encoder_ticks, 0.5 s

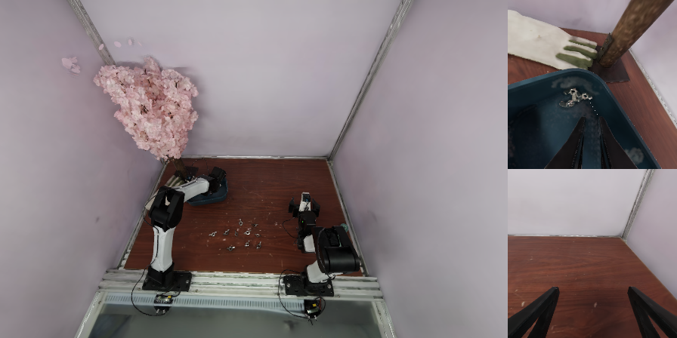R joints 3 89 11 68 10 -1, 363 -318 111, 97 -13 -22, -12 -99 7, 93. L joints -21 125 89 -35 -52 -92, 476 260 67, 46 65 -61, 89 -32 33, 19. Camera -101 -86 930, 63 3 -77, 3 -100 -1
2079,3066,2169,2818,2165,2033,93,1808,3475,3059,1652,1460,999,19

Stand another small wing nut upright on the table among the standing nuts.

2079,3066,2169,2818,2165,2033,93,1816,3475,3064,1658,1442,1009,19
